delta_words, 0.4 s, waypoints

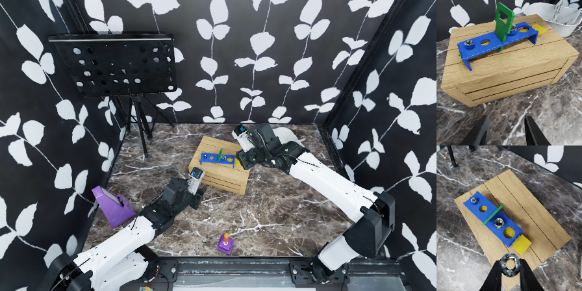R 90 635 468, -42 73 54, 80 1 60, 22. L -64 729 386, 46 51 73, 84 2 -55, 38. Camera 871, 1 78 63, 100 -1 0

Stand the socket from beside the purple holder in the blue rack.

R left 26 down 36 away 27 ccw 1 close 10 L right 4 down 35 near 100 tipnear 13 cw 5 tipleft 10 open 8
